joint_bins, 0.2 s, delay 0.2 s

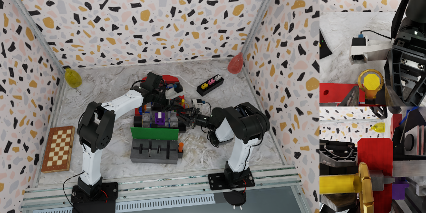R joints 12 107 18 87 -53 89, 301 -101 112, 42 91 -2, -1 -2 -100, 36. L joints -37 120 89 -16 48 35, 338 -110 142, -8 -87 -49, -100 7 4, 34. Camera -157 17 910, 54 -3 -84, -8 -100 -2

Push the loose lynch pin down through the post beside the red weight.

128 128 128 128 128 128 69 132 120 135 110 128 129 94
